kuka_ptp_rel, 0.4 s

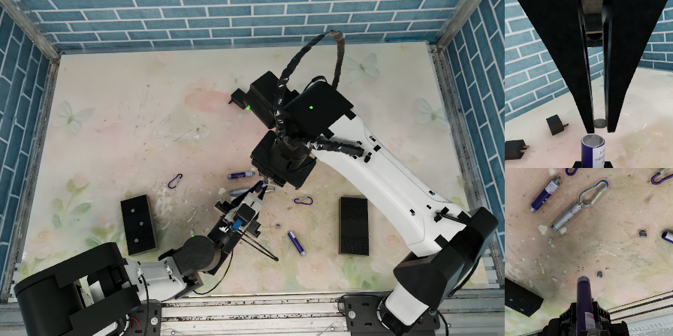R joints 39 107 108 -85 -11 76, 263 -47 200, -6 22 -97, -59 -80 -15, 7. L joints -62 102 23 82 -24 14, 252 -25 166, 79 -61 6, -59 -78 -21, 12. Camera 52 -13 828, 35 0 -94, -3 -100 -2

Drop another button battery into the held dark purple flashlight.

R: PTP_REL {A1 0.06, A2 0.12, A3 0.34, A4 -0.27, A5 0.14, A6 0.17}
R: GRIP(0.0)
L: GRIP(0.0)
